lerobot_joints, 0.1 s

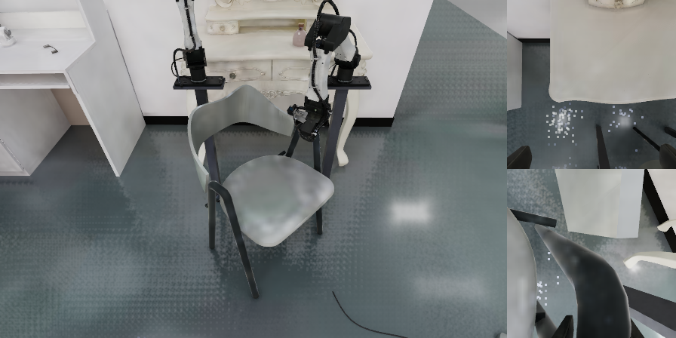R joints 149 141 47 -25 24 95, -99 -161 -155, 59 12 -80, 72 -53 45, 35. L joints 14 77 99 -83 6 11, 279 348 320, 49 1 -87, 1 -100 0, 94. Camera -1133 -3 597, 72 6 -69, 5 -100 -3
{"right_j1.pos": 148.9, "right_j2.pos": 141.1, "right_j3.pos": 46.7, "right_j4.pos": -24.7, "right_j5.pos": 23.7, "right_j6.pos": 95.2, "right_grip.pos": 38, "left_j1.pos": 13.7, "left_j2.pos": 77.4, "left_j3.pos": 99.3, "left_j4.pos": -83.3, "left_j5.pos": 6.3, "left_j6.pos": 11.2, "left_grip.pos": 100}

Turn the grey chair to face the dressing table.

{"right_j1.pos": 145.7, "right_j2.pos": 136.1, "right_j3.pos": 42.8, "right_j4.pos": -17.0, "right_j5.pos": 32.0, "right_j6.pos": 75.5, "right_grip.pos": 0, "left_j1.pos": 13.7, "left_j2.pos": 77.4, "left_j3.pos": 99.3, "left_j4.pos": -83.3, "left_j5.pos": 6.3, "left_j6.pos": 11.2, "left_grip.pos": 100}
